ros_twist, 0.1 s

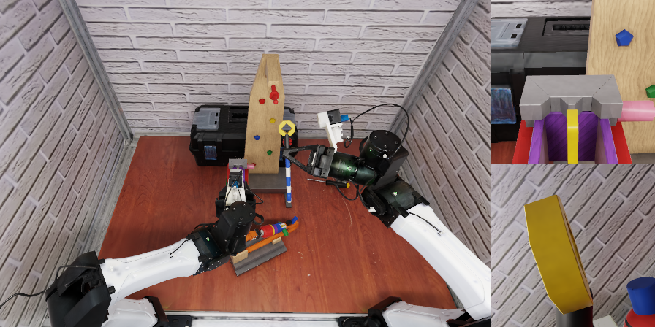R 286 -35 427, 30 95 1, 64 -19 -75, 11. L 317 83 251, 99 -2 -16, -2 -100 0, 42. Camera -116 65 887, 63 -1 -78, 1 -100 1

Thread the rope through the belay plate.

right_twist: {linear: {x: 0.018, y: 0.078, z: 0.072}, angular: {x: 0.25, y: -0.24, z: 0.27}}
right_gripper: {position: 0.000}
left_twist: {linear: {x: 0.000, y: 0.000, z: 0.000}, angular: {x: 0.00, y: 0.00, z: 0.00}}
left_gripper: {position: 0.000}
